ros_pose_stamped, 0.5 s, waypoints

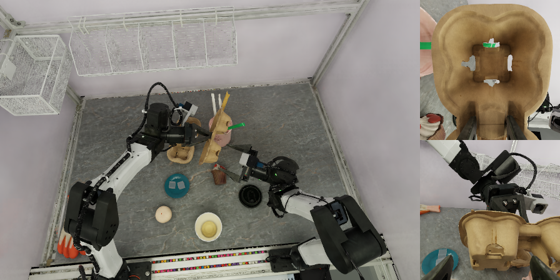R 317 -79 209, 43 90 10, 87 -44 23, 78. L 402 -29 205, -1 -97 -25, -27 -24 93, 31. Camera 54 -17 895, 43 -2 -90, -9 -100 -2
right_pose: {position: {x: 0.3170, y: -0.0789, z: 0.2095}, orientation: {x: -0.523, y: -0.422, z: -0.668, w: 0.321}}
right_gripper: {position: 0.0783}
left_pose: {position: {x: 0.4021, y: -0.0290, z: 0.2052}, orientation: {x: 0.782, y: -0.112, z: 0.082, w: 0.608}}
left_gripper: {position: 0.0306}

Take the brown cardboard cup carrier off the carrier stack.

right_pose: {position: {x: 0.3167, y: -0.0790, z: 0.2088}, orientation: {x: -0.524, y: -0.421, z: -0.667, w: 0.321}}
right_gripper: {position: 0.0779}
left_pose: {position: {x: 0.3928, y: -0.0332, z: 0.2318}, orientation: {x: 0.766, y: -0.137, z: 0.088, w: 0.621}}
left_gripper: {position: 0.0266}
